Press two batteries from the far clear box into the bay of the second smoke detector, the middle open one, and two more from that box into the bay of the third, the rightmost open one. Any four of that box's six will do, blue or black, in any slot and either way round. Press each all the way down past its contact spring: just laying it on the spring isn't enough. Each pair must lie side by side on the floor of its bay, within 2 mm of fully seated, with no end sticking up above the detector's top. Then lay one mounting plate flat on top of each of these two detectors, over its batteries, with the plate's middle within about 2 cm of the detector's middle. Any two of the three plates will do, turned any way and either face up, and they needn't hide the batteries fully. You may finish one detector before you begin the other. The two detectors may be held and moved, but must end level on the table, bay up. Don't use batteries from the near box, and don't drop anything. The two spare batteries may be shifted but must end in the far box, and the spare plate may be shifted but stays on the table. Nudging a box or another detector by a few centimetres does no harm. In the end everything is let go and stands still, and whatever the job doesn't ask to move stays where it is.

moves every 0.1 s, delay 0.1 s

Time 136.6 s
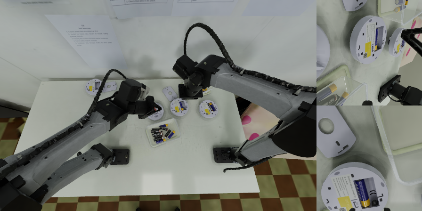C570 R535635312500600506600500501027 L501629294576563517561422517000

R517479516507529501500
R516481517508529501500
R517481517508530501500
R517482517509530501500
R516482517509530501500
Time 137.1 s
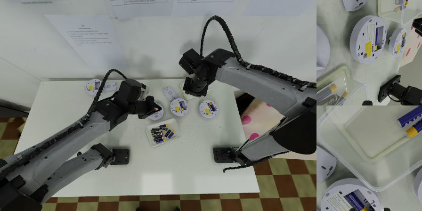C570 R541633316503600507595499468027 L501629294576563517561422517000

R516482517509530500500
R516482518509530500500
R517483518508530499500
R518486517507530499500
R519488517506530498500
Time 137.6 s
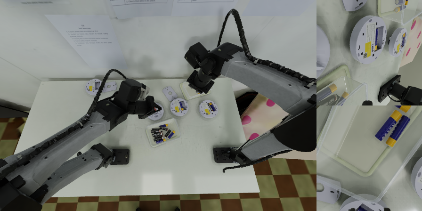C570 R547630321505599511578502437027 L501629294576563517561422517000

R520492516505530497500
R521494516505530496500
R522495516505530496500
R523497517505530496500
R524499518505529496500
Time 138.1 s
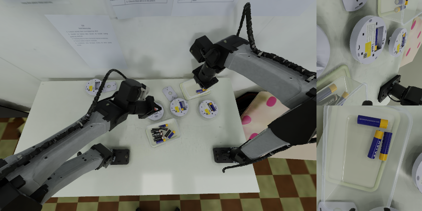C570 R553628327510599511552504415027 L501629294576563517561422517000

R518499513504521496500
R514504509503517496500
R509506506503513496500
R508509506503512496500
R509509506503510496500
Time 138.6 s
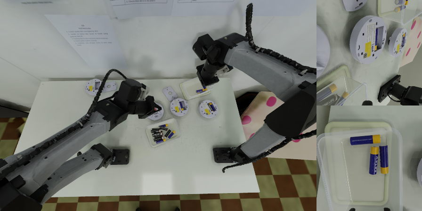C570 R557631330514599509531504405027 L501629294576563517561422517000

R508508506503508496500
R508508504503506496500
R507509503503504496500
R506510502502503497500
R506510503502502497500
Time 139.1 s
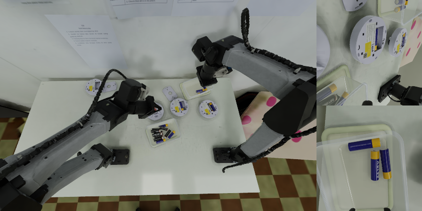C570 R558634331516598509525505403027 L502629294576563517561422517000

R505508503503502497500
R505506503502502497500
R505503502502502497500
R505501503502502497500
R505501502502502497500
